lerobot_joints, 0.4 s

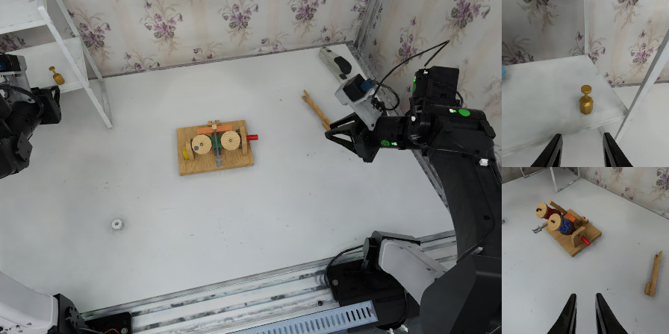R joints -21 55 47 -50 -51 -50, 247 -258 209, 60 60 -53, 70 -71 -1, 20. L joints 8 98 56 25 15 4, 502 328 193, 95 -14 -28, -14 -99 1, 40. Camera -115 -8 712, 52 -12 -84, -21 -98 0
{"right_j1.pos": -20.9, "right_j2.pos": 55.2, "right_j3.pos": 47.3, "right_j4.pos": -49.9, "right_j5.pos": -50.6, "right_j6.pos": -50.1, "right_grip.pos": 21, "left_j1.pos": 8.0, "left_j2.pos": 97.7, "left_j3.pos": 55.6, "left_j4.pos": 24.7, "left_j5.pos": 15.4, "left_j6.pos": 3.9, "left_grip.pos": 43}

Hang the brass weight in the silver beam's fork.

{"right_j1.pos": -20.9, "right_j2.pos": 55.2, "right_j3.pos": 47.3, "right_j4.pos": -49.9, "right_j5.pos": -50.6, "right_j6.pos": -50.1, "right_grip.pos": 20, "left_j1.pos": 8.0, "left_j2.pos": 101.5, "left_j3.pos": 58.0, "left_j4.pos": 27.3, "left_j5.pos": 17.9, "left_j6.pos": 5.0, "left_grip.pos": 43}
